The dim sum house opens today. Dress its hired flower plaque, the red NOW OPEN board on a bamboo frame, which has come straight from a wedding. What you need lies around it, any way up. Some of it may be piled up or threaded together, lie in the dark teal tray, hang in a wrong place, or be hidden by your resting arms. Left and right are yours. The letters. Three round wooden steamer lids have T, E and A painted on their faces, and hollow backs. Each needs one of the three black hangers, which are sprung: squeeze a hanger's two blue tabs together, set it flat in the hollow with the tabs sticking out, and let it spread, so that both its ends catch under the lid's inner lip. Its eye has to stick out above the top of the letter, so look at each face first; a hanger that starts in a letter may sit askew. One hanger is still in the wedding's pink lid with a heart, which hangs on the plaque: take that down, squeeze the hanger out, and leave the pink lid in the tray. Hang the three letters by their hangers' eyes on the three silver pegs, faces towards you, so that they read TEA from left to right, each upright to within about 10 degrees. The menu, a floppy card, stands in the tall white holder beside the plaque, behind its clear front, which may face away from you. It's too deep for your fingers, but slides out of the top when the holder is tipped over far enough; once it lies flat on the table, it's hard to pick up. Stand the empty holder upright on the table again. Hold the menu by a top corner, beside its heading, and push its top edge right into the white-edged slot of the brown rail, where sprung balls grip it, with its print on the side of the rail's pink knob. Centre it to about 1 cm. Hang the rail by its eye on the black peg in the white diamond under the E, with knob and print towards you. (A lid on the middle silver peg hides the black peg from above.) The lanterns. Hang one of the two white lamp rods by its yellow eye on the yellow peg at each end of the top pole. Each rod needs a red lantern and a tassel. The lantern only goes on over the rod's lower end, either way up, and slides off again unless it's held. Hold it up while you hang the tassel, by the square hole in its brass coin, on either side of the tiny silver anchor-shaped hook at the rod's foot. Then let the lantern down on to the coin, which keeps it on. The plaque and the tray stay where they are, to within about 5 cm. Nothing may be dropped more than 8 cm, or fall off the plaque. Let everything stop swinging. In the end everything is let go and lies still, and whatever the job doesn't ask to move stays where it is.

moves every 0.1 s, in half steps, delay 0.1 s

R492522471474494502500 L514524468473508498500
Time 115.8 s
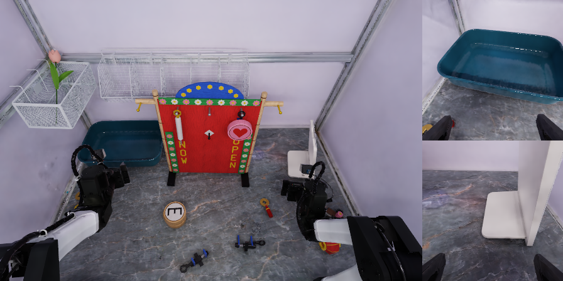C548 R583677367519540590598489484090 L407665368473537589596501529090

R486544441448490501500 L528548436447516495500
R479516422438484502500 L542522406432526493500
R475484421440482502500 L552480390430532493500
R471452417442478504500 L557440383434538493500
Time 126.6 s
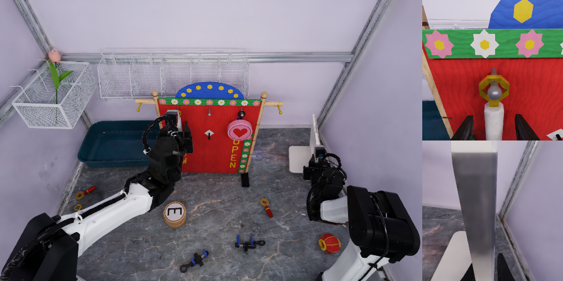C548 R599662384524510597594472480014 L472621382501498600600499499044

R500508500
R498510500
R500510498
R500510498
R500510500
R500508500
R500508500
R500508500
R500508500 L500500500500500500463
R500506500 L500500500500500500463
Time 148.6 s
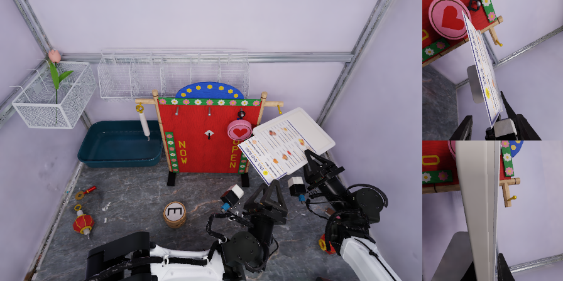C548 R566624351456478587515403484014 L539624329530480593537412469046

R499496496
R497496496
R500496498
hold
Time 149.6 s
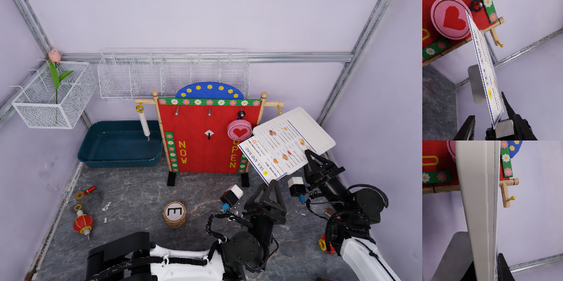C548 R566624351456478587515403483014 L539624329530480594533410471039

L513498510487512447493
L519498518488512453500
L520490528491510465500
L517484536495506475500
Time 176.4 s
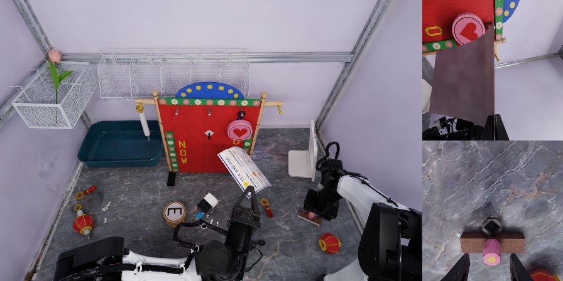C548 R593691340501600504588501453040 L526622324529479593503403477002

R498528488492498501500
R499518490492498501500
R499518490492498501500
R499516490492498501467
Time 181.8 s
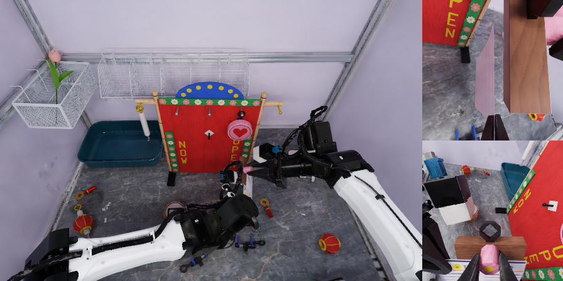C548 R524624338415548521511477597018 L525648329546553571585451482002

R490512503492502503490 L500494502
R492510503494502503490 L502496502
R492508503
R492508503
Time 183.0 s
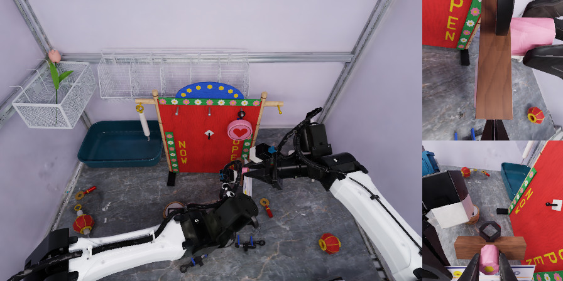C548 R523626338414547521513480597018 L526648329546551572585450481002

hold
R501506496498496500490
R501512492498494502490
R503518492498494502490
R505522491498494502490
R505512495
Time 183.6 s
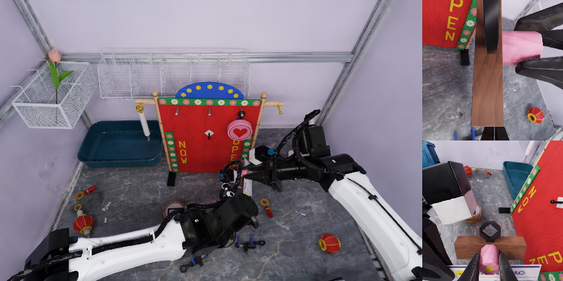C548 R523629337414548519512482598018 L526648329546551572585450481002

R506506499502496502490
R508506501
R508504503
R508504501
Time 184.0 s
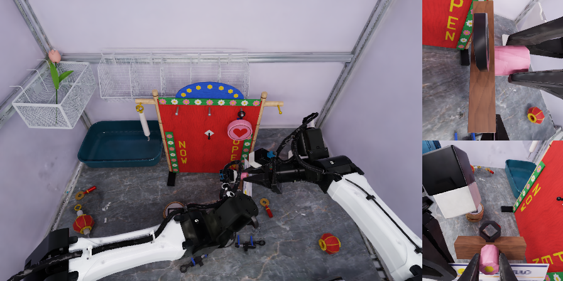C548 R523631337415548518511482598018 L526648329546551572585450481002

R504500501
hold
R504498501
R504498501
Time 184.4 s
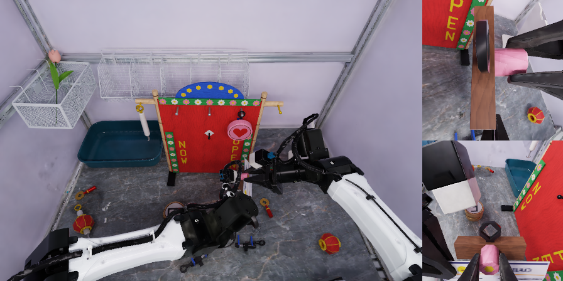C548 R524631337414548518511482598018 L526648329546551572585450481002

hold
hold
hold
hold
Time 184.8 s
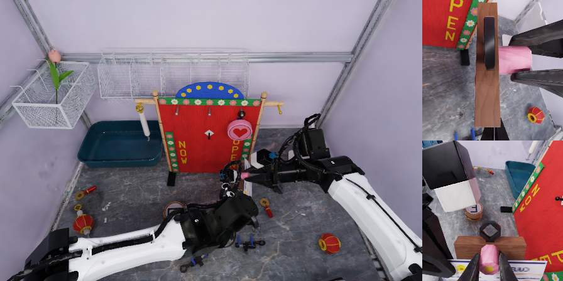C548 R524630337414547518510481598018 L526648329546551572585450481002

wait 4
R506504499
R510508501496500497490
R512512502498500498490
R510516503
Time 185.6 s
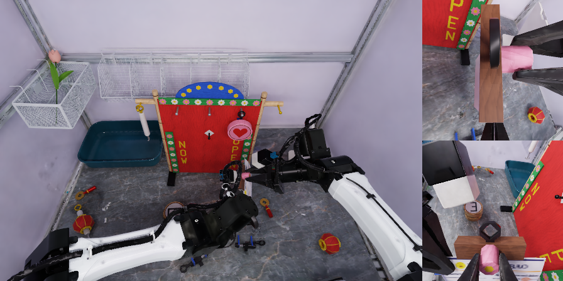C548 R525632338414548518510482598018 L525648329546552572585450482002

R510514503
R510516499
R508514499
R508518501
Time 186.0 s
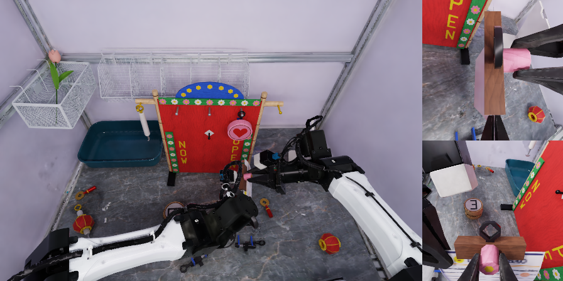C548 R527633338413547517510481598018 L526648329547552572585450481002

R510522503 L498496502
R508522503 L498496502
R508520503499502494490 L498496502
R508520503497504492490 L498496502
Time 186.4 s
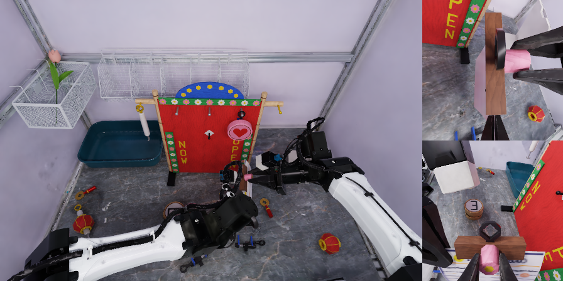C548 R527633338412545517509480598018 L526648329547552571585450481002

R508518503497504492490 L498496502
R508518503495504493490 L498496502
R508518503495504493490 L498496502
R508518503495506493490 L498496502
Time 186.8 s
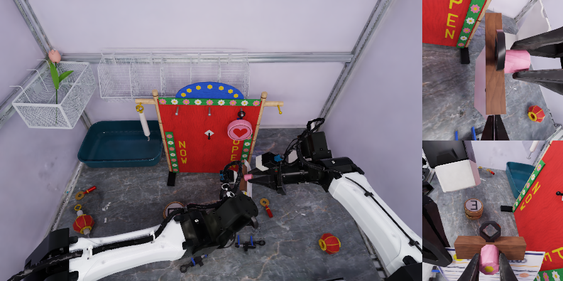C548 R527633338412545517508480598018 L526648329546552571585450481002

R506516503495506493490 L498496502
R506516503495506495490 L498496502
R506514501495504495490 L498494502
R502504500 L500494502
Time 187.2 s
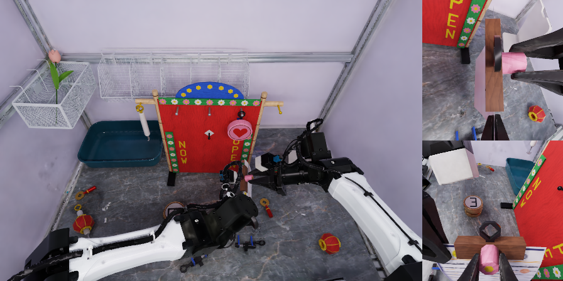C548 R528635338413547517509481598018 L525649329546553571585451481002

L500494502
L500494502
L500494502
L500494502502498498531
L500494502502498498531
R498496500 L502494500500500498521
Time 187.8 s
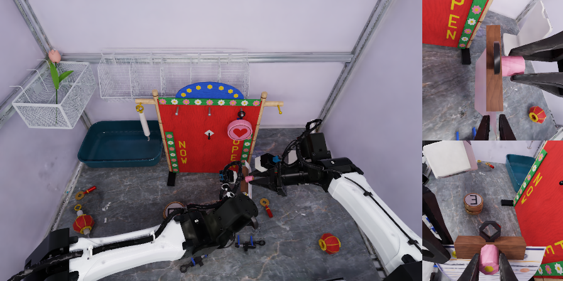C548 R529638338416551518511484598018 L525648330545551573585451482031

R492484497507496505490 L505500495
R490482497507494507490 L505502493
R490482497507496507490 L505502493
R492482497507496507490 L487498476495502505500
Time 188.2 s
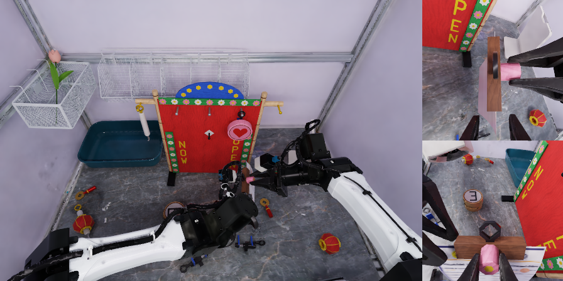C548 R529638339416551518511483598018 L525648330545551574585451482032

R494482497505496507490 L466494458493500511500
R495484495503496506490 L438482442492502515500
R497488494 L415468435492504515500
R508496515509514481490 L387482467491504519500
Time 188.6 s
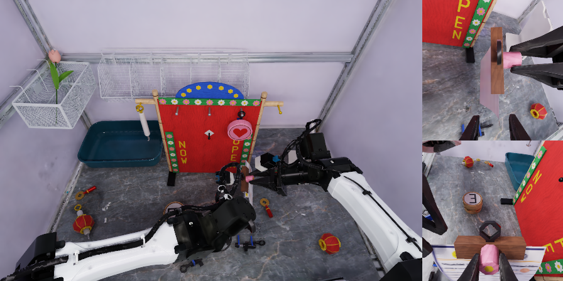C548 R528637339415549518511483598018 L519643324545553572586452482032

R519502536518530457490 L367510500490506528500
R517476554535556445490 L360536525488508534500
R515444569549578441490 L359548533487512538500
R509410569559594462490 L367544528488516534500
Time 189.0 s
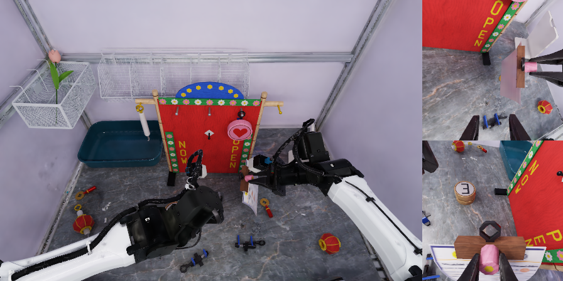C548 R527637340426560530516472595018 L500638327540557572589457484032

R510386571565606485490 L372536525488520530500
R511386565562610514490 L374532527492522527500
R511400555559610534490 L377530529493524525500
R514416545551604552490 L387532527495522525500
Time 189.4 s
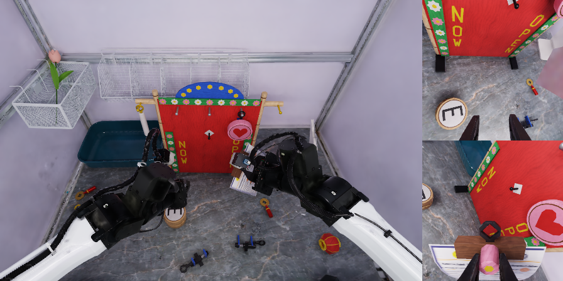C548 R519623341451548572546444569018 L473639338533562571593468485032

R517412538549598566490 L397530526497522523500
R520408532547592578490 L425528516497520521500
R519406524544586589490 L445526511496516519500
R515418522539580598490 L478524499496514513500
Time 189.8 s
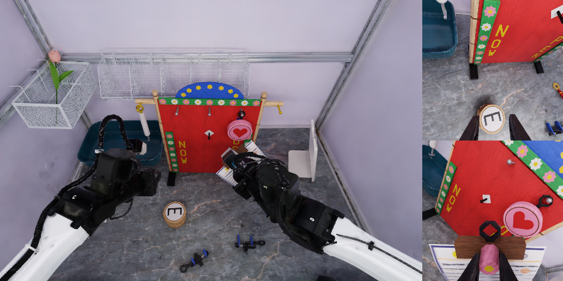C548 R514616343470522593579450537018 L454639344526564572596477485032

R513434518534574602490 L495520495495512509500
R497468525528566603490 L503520492495508505500
R483494526526560603490 L503520492494506503500
R465544537519542578490 L503518494494504501500
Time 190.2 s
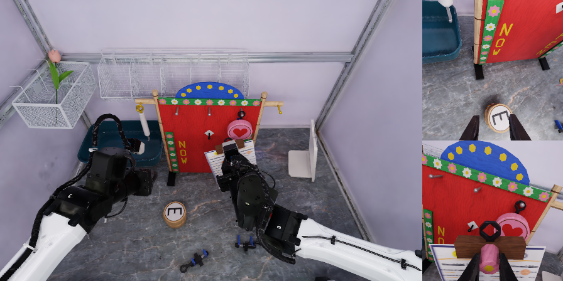C548 R509612346488503599597479512018 L454640344527564572596480481032

R451578541513528555490 L503518494494504501500
R450596545509516533490 L503518494494504501500
R448608545504510518490 L503518494494504501500
R463588557501508510490 L501516494
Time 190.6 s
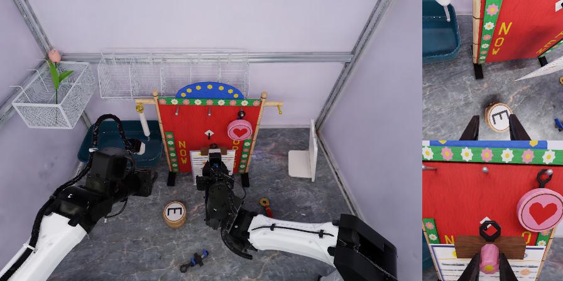C548 R497631354497498600600496502018 L454641344528565571596481480032

R475560570501508506490 L501512496
R496514571504510512490 L500506500
R509490563504512514490
R509486537504510512490
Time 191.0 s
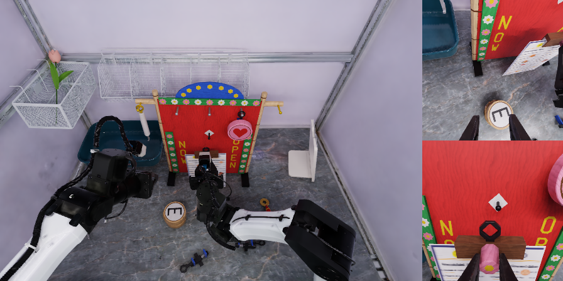C548 R494640364499500600600495501018 L454642343528566569596480479032

R505494520503508508490
R501506510501508504490
R501508508501508504490
R503506508501508504490
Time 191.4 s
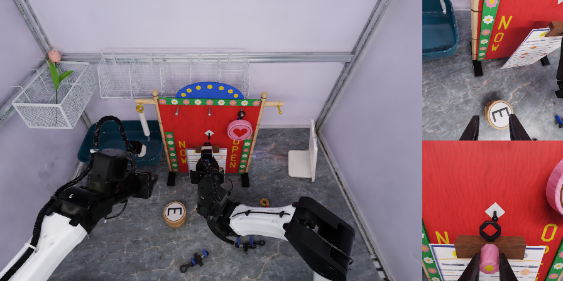C548 R495638365500499600600497500018 L454642343528566569596480479032

R503506508501508504490
R505504507501508504490
R507498505501508504490
R508496503503506504490
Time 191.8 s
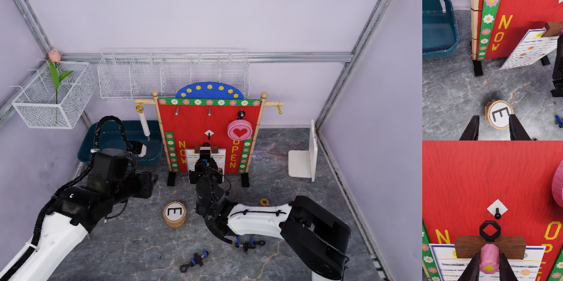C548 R494640366501499600600498499018 L454642343528567569596480480032

R508494501
R504498499
hold
R502504500
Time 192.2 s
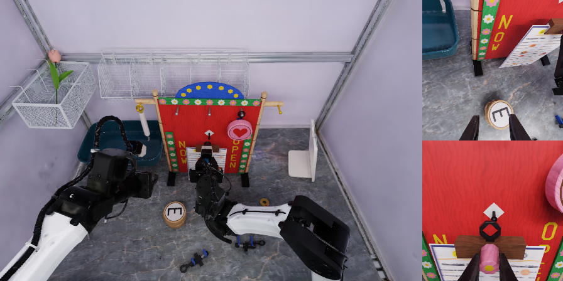C548 R495638366503498600600500497018 L454642343528567569596480480032

R500504500
R500504500
R500504500
R500504500
R500504500
R500504500
R500504500
R499504506498496498490
R500504512499494496490
R500504516499494496490
R498504516497494496490
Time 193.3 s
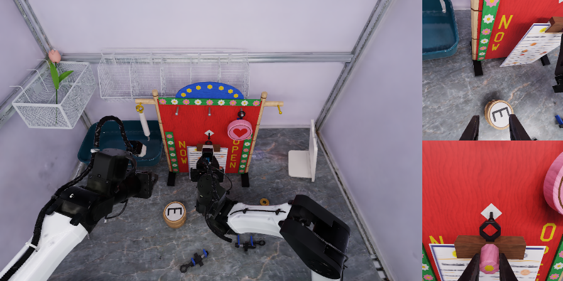C548 R496638368503498600600500497018 L454642343528567569596480480032

R498504514498496498490
R496502513
R495500511
R493498507
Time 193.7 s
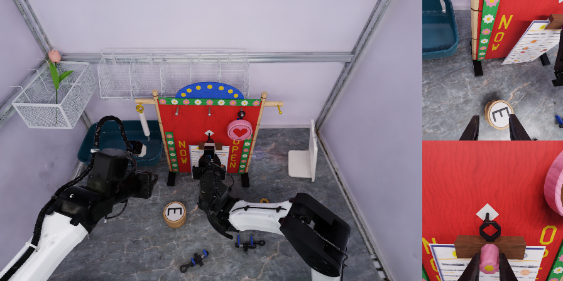C548 R497640370503499600600498497018 L454642343528567569596480480032

R490494503
R490494501
R490494501
R492494501
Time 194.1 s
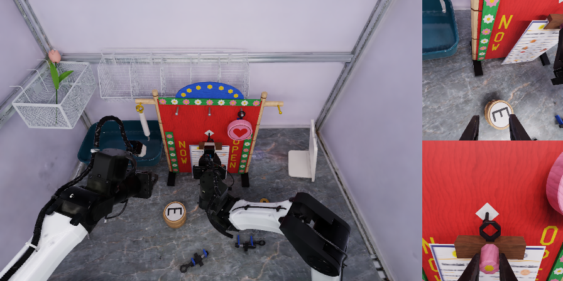C548 R497639370502499600600498498018 L454642343528567569596480480032

R494496501
R496498501
hold
hold
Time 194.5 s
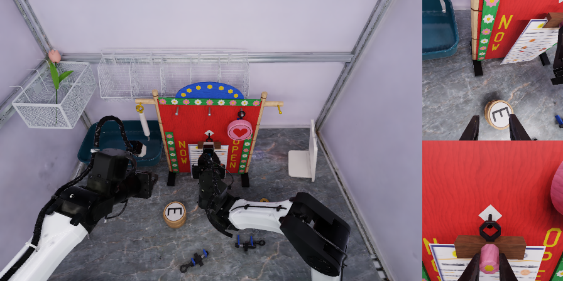C548 R496639370501499600600498499018 L454642343528567569596480480032

hold
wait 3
R500496500500498502490
R500496500
hold
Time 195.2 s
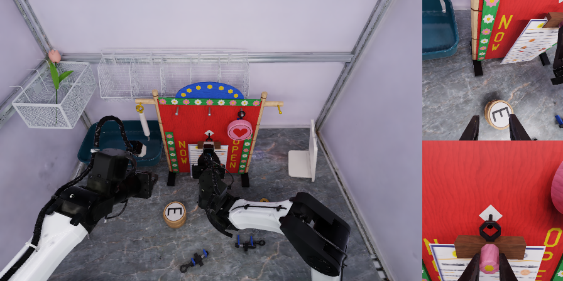C548 R496639370501499600600499499018 L454642343528567569596480480032

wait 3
R502496500
R502496500
R502496500
R502496500
R502496500
R502496500
hold
hold
R504496499
R504496497
R504496497
R504496497
R504498497
R502498498
hold
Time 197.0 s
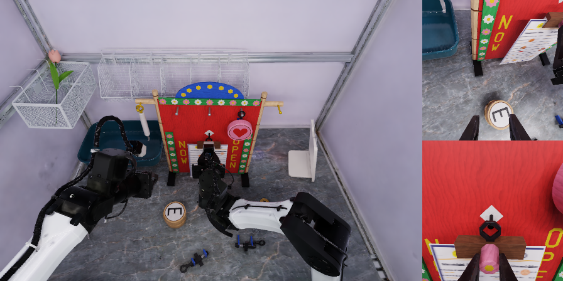C548 R496639370500499600600499500018 L454642343528566569596480480032

hold
hold
hold
hold
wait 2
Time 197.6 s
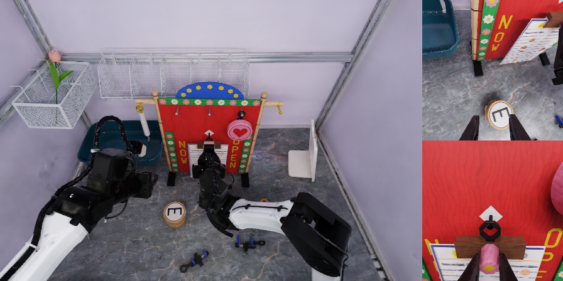C548 R496639370500499600600499500018 L454642343528566569596480480032

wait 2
R499500506
R496500513
R496500519
R495500525
R493500521
R489500524
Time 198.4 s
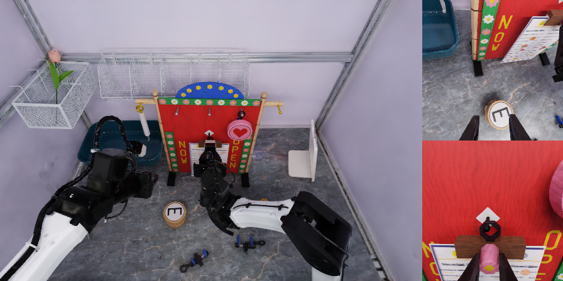C548 R497638372500499600600499500018 L454642343528566569596480480032

R492502527
R493502525
R495510523
R496518519
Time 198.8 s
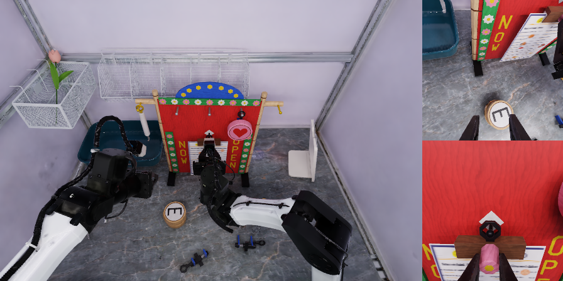C548 R496638373498499600600499502018 L454642343528566569596480479032

R496518517
R494516515
R493514511
R491514511
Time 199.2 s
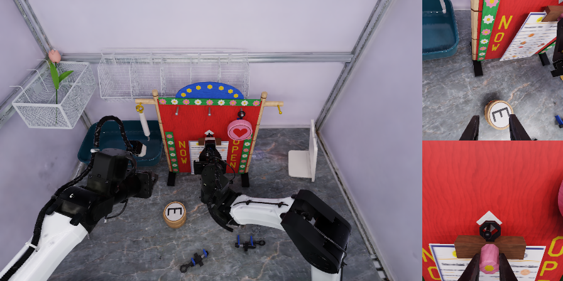C548 R497638374499499600600499501018 L454642343528566569596480479032

R493514511
R491514511
R493512509
R497506506
hold
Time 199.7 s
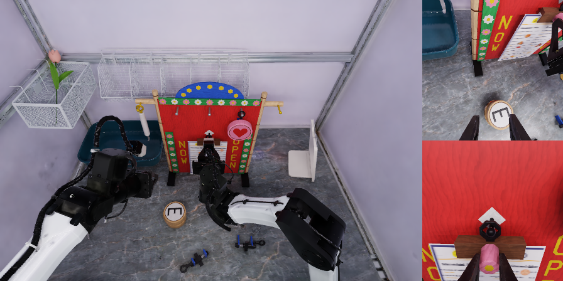C548 R496640375500499600600499500018 L454642343528566569596480479032

hold
hold
hold
R500502500502502500522 L510480517519500504500
R500502500502502500522 L521460536539502507500
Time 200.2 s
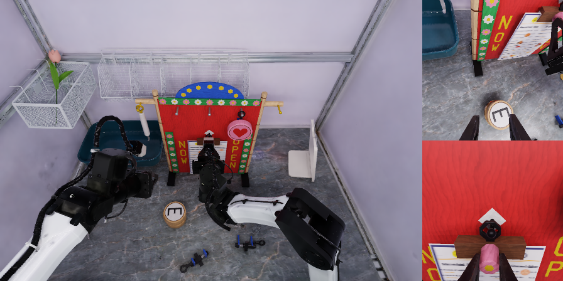C548 R496640375500499600600500500022 L454642344528566570596481479032

R505500479500504500517 L546444544563510516510
R510500456500506500500 L568440541578516524510
R518508427495502491500 L583438533586518527513
R523516400489496481500 L589426530595516528508
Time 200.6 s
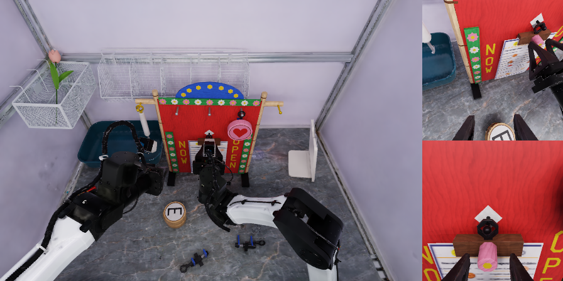C548 R497643373503500600600499497039 L465636350531545584594498466045

R559512411481488464500 L590422526598512525513
R596510437473486451500 L592424524598508525509
R627516457466484446500 L588436520594500524513
R639528467458484445500 L584440513592496522509
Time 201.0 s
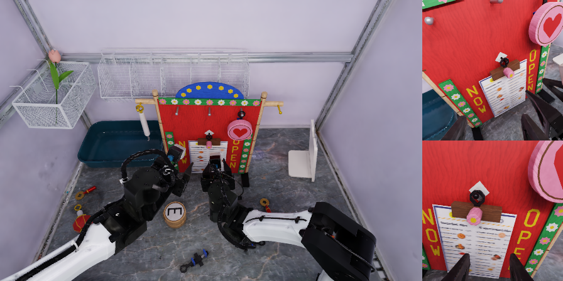C548 R506643361499508600599486502039 L480630353537515592589524460060

R634540464453480450500 L580442509589490518514
R628550459447476455500 L577444504587486516509
R623552453445472465500 L586460507581482517514
R618552450444470473500 L596466509575480518510
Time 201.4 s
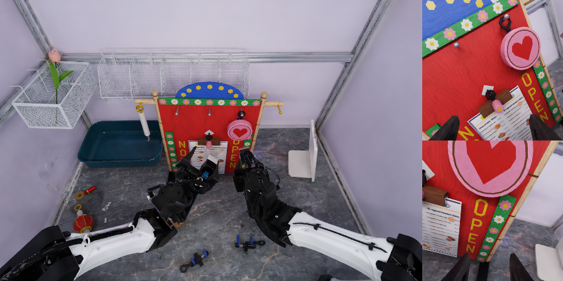C548 R533640359498526597595470510039 L499630358538482591582553476079

R610548447445468483500 L593464520562482514510
R602544446446466491500 L584470527548486512506
R598530450452468500500 L550472528531490506500
R595506457461470509500 L530482528517494504500
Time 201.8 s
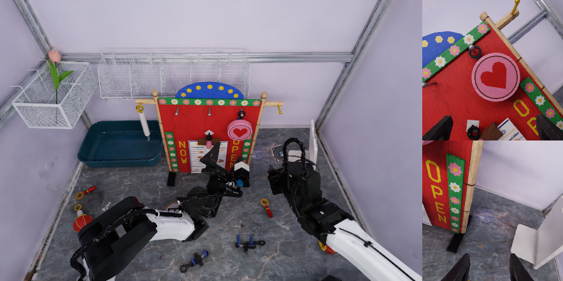C548 R557641356496546589594471519039 L516627364534462586578562497089

R588492466471474512500 L512496515506496503500
R579488471479478511500 L509506505
R553492477487482506500 L504516501
R536498483492486501500 L504522501
